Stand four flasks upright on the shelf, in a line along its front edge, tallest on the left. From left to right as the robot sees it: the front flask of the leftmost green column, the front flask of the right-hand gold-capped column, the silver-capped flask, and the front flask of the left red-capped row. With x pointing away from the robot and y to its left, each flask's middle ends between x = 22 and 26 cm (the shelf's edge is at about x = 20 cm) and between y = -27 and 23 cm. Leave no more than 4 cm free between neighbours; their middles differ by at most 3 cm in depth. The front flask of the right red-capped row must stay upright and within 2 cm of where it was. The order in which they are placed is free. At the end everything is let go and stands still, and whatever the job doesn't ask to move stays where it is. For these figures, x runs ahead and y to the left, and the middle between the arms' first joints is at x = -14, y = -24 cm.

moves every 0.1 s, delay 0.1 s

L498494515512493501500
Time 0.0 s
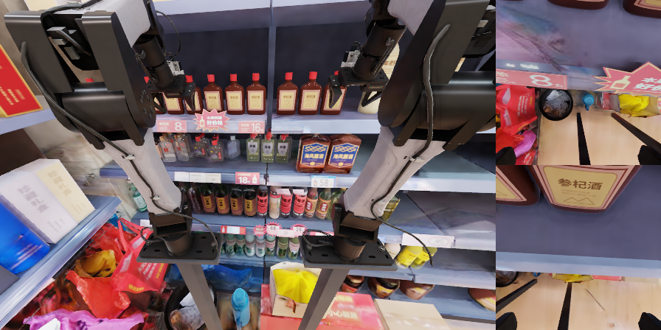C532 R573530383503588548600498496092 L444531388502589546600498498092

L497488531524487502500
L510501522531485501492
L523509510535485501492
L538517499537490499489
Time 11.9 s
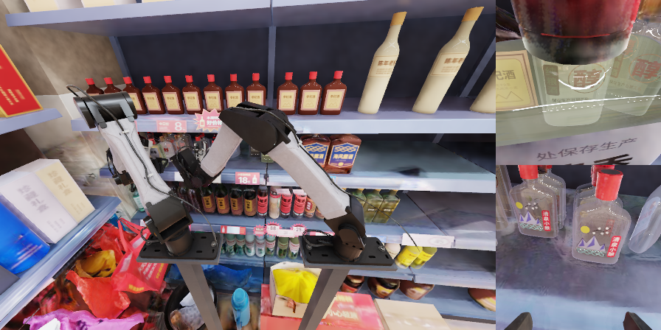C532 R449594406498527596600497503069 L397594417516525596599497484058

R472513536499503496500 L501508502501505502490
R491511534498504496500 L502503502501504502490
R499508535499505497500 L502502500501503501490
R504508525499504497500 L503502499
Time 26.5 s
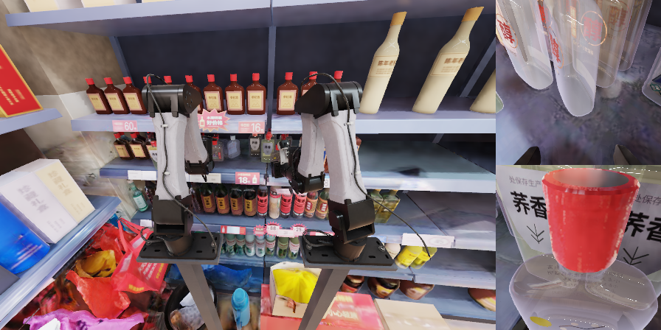C532 R529598413475528593597499526061 L427598422436531571575502566056

R493499490499494501490 L493491500504494502500
R494499490499494501490 L494491500504494502500
R494499490499494501490 L494491500504494502500
R493499490499494501490 L493491500504494502500
R493499490499494501490 L493491500504494502500
R494499490499494501490 L493490500504494502500
R493499489499494501490 L494491500504494502500
R493499489499494501490 L492491508504496502500
R494499490499494501490 L489492515504497503500
R493499489499494501490 L483494521504497503500
R493499489499494501490 L479495523503497503500
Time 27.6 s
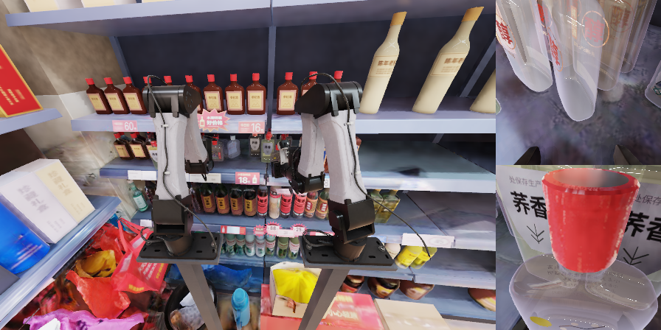C532 R529598413475528593597499526061 L425598423436531570574502567056

R493499490499494501490 L479493523504498503500
R494499490499494501490 L481492523504498503500
R494499489499494501490 L483492521503499503500
R493499490499494501490 L483492520503499502500
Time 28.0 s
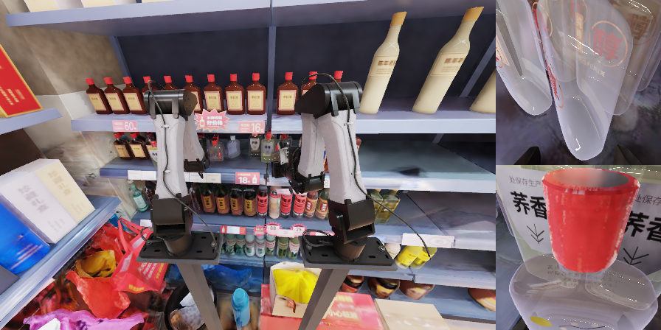C532 R529598413475528593597499526061 L419599429434530569573502568056

R493499490499494501490 L483491518503498502500
R494499490499494501490 L482491517503497502500
R494499490499494501490 L488493512502497503500
R493499490499494501490 L493495507501498503500
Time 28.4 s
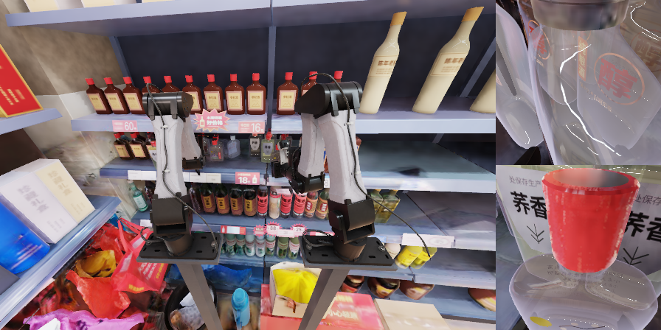C532 R529598413475528593597499526061 L414598434434528569572500569056

R493499489499494501490 L497496503501498503493
R494499490499494501490 L497495503501498502493
R494499490499494501490 L497494503501498502487
R493499490499494501490 L497494503501498502491
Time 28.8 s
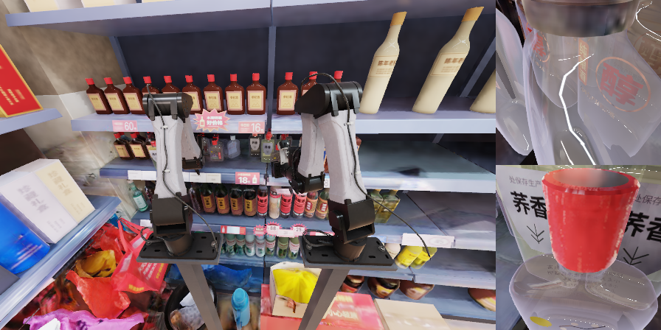C532 R529598413475528593597499526061 L413598435434529569572501569047

R493499490499494501490 L497493503502498502495
R493499490499494501490 L497493503502498502500
R493499490499494501490 L497493503502498502500
R494499490499494501490 L497493503502498502500
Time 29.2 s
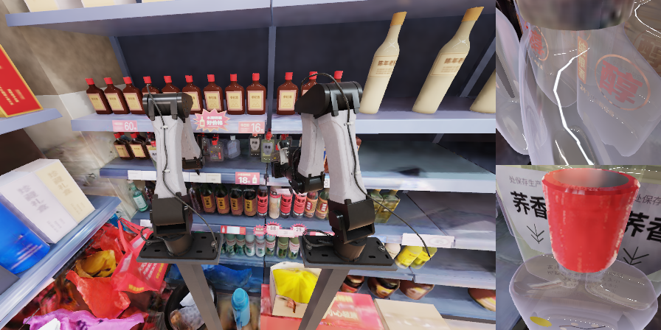C532 R529598413475528593597499526061 L413599435434529569572501569041

R494499490499495500490 L497490502502498503493
R495499493499496500490 L496488502502497503493
R495499494499496500490 L496486502503497503486
R495499495499496500490 L497484502503497503486
